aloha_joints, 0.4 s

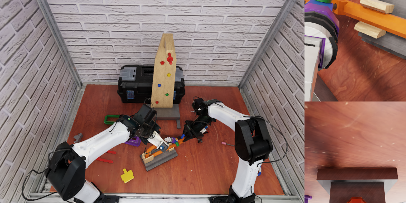R joints 18 112 80 -65 -36 78, 292 -110 74, -27 54 -80, -89 -45 0, 16. L joints -39 88 66 -36 12 98, 278 34 142, 27 -49 -83, -56 62 -55, 20. Camera -116 65 887, 63 -1 -78, 1 -100 1
[-0.681, 1.531, 1.148, -0.629, 0.204, 1.709, 0.21, 0.310, 1.953, 1.404, -1.138, -0.632, 1.365, 0.17]

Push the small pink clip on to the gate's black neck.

[-0.706, 1.504, 1.155, -0.562, 0.240, 1.836, 0.15, 0.310, 1.953, 1.404, -1.138, -0.632, 1.365, 0.00]
